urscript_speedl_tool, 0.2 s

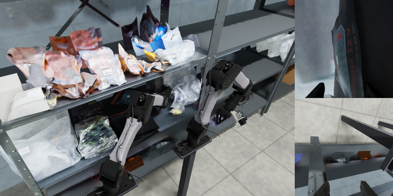R 408 823 849, -36 92 -15, -65 -37 -66, 44. L -34 821 1051, -70 32 64, 26 95 -19, 59. Camera 856, 0 61 79, 100 0 0

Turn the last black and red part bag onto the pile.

speedl(in_tool([0.000, 0.000, 0.000, 0.00, 0.00, 0.00]), a=5) # right
rq_move(130) # right
speedl(in_tool([-0.004, -0.016, 0.045, 0.02, -0.01, 0.00]), a=5) # left
rq_move(90) # left
